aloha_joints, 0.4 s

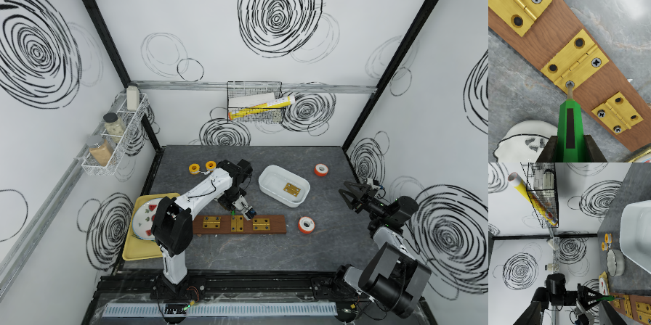R joints -40 70 29 43 -83 92, 298 -327 251, 71 71 0, -1 1 -100, 49. L joints -36 106 93 -78 0 97, 273 106 133, -1 1 -100, -74 67 1, 21. Camera -122 74 900, 64 -2 -77, 0 -100 2
[-0.628, 1.850, 1.617, -1.359, 0.005, 1.685, 0.23, -0.694, 1.219, 0.510, 0.747, -1.456, 1.603, 0.54]

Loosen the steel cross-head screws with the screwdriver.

[-0.623, 1.829, 1.571, -1.332, 0.013, 0.691, 0.00, -0.694, 1.219, 0.510, 0.747, -1.456, 1.603, 0.55]
